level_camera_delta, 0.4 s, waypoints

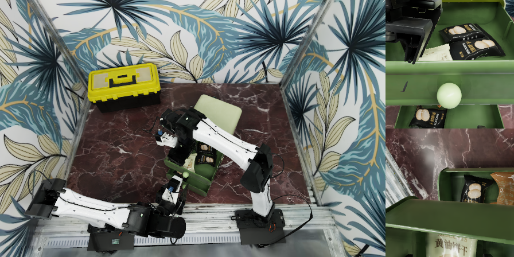R -45 776 311, -20 96 -18, 46 26 85, 50. L -39 774 212, 40 35 84, 90 0 -43, 44. Camera 962, 1 86 51, 100 -1 0

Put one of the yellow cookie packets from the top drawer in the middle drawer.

R500513504511498495501 L500500500500500500501
